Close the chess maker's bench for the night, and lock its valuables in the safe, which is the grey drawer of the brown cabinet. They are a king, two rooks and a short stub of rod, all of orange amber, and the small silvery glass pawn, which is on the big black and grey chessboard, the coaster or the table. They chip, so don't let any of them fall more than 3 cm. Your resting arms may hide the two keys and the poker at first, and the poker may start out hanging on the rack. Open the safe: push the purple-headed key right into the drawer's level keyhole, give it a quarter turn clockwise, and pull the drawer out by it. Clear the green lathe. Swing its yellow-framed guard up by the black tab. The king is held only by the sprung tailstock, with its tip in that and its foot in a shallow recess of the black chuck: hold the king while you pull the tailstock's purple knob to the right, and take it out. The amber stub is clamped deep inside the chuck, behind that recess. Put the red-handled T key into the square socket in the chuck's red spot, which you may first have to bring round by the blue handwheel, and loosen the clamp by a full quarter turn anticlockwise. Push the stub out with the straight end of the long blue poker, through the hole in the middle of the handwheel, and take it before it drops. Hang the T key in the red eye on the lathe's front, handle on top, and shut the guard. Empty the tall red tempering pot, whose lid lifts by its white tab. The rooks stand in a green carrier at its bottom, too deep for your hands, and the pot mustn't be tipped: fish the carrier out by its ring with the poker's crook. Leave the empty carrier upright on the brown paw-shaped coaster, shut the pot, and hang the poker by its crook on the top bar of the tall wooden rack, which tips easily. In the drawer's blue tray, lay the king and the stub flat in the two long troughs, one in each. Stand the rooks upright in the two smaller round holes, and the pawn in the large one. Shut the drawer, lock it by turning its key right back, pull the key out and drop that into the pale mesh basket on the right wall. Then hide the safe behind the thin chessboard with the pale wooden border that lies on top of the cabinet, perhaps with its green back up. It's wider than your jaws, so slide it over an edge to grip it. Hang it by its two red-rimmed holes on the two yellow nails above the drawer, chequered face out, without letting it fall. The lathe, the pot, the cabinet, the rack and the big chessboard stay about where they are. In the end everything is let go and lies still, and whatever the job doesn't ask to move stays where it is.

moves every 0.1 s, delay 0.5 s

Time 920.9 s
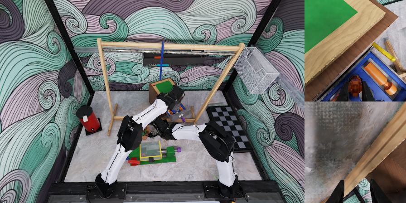C550 R519713376508570571453440565037 L531686400521577561594501466019

L500496502502500499507
L502494504503500498500
L502494505503500498500
L502494504503500498500
L502494503503500499500
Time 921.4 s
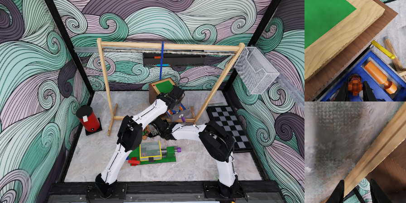C550 R519713376508570571453440565037 L531687400521578559594501466026

L501495502
L500496502
L499497501
L498498501
L498498500
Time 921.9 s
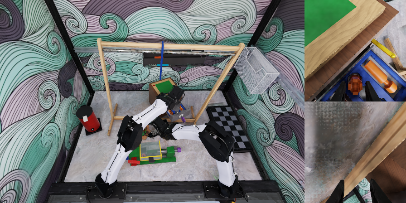C550 R519713376508570571453440565037 L531687400522577560594500466030

L496486493
L494475486
L491465478500501500500
L490461473499503500500
L491474477
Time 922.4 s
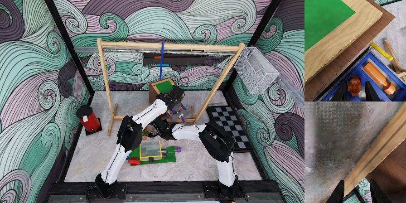C550 R519713376508570571453440565037 L531686400522576561594500466030

L491483475498505500500
L490490471496508501500
L490489466496511500500
L493479465499513497500
L492477462500514496500
